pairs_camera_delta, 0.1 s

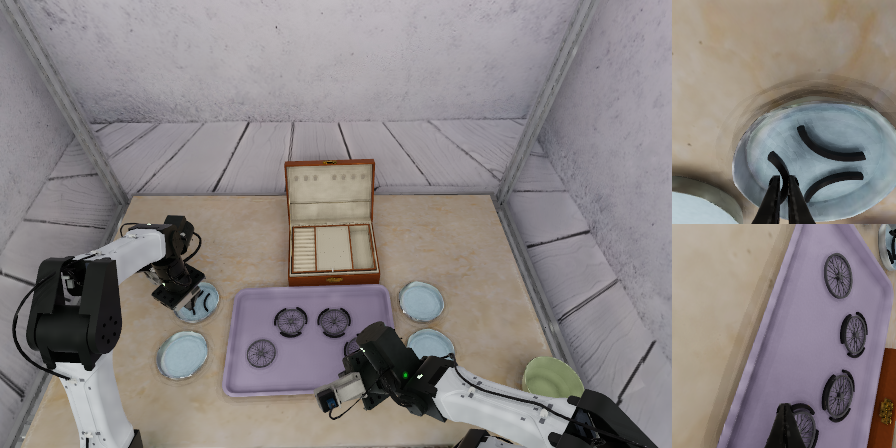R 17 306 804, -57 27 78, -33 -94 8, 0. L -351 194 943, -1 68 73, 52 -62 58, 7. Camera 869, 1 -66 -75

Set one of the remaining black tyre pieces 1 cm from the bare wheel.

R: position x=+0 y=+0 z=+0 rotation rx=+0.1 ry=+0.0 rz=+0.0 | L: position x=+32 y=-13 z=-34 rotation rx=+1.3 ry=+7.1 rz=+7.5 grip=-3
